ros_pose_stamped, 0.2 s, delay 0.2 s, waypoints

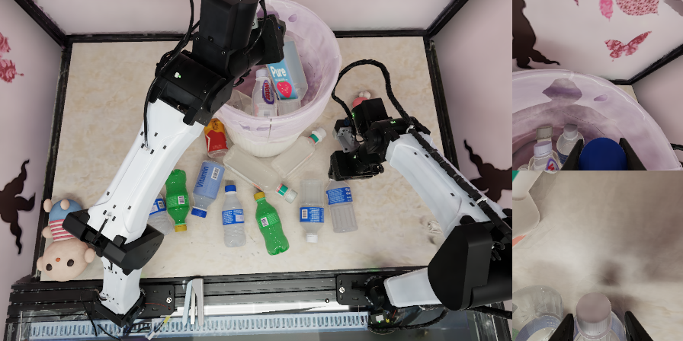R 299 -231 47, -9 19 -98, 8 -98 -20, 44. L 516 -49 321, 73 -50 -47, -24 -83 51, 30. Camera 155 -2 759, 22 -1 -98, -4 -100 1
right_pose: {position: {x: 0.2993, y: -0.2307, z: 0.0465}, orientation: {x: -0.993, y: -0.043, z: 0.040, w: 0.100}}
right_gripper: {position: 0.0443}
left_pose: {position: {x: 0.5163, y: -0.0493, z: 0.3211}, orientation: {x: 0.857, y: 0.004, z: 0.424, w: 0.293}}
left_gripper: {position: 0.0299}

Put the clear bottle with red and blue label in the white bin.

right_pose: {position: {x: 0.2963, y: -0.2235, z: 0.0287}, orientation: {x: -0.993, y: -0.043, z: 0.041, w: 0.100}}
left_pose: {position: {x: 0.5155, y: -0.0660, z: 0.2244}, orientation: {x: 0.906, y: -0.009, z: 0.353, w: 0.235}}
left_gripper: {position: 0.0002}
